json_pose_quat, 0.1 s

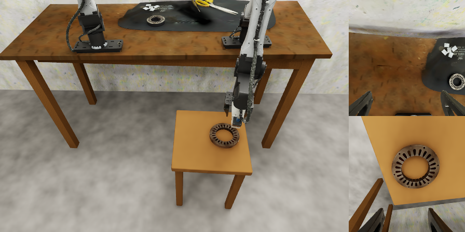R -272 -239 -145, 3 -1 -100, 25 97 0, 58. L 273 355 312, 46 -2 -89, 2 -100 3, 93. Camera -881 0 539, 67 0 -75, -2 -100 -2
{"right": {"position": [-0.272, -0.239, -0.145], "rotation": [0.018, 0.127, 0.992, -0.002], "gripper": 0.058}, "left": {"position": [0.273, 0.355, 0.312], "rotation": [0.011, 0.971, 0.011, 0.239], "gripper": 0.093}}

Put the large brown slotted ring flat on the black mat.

{"right": {"position": [-0.277, -0.252, -0.166], "rotation": [0.008, 0.104, 0.995, 0.000], "gripper": 0.059}}
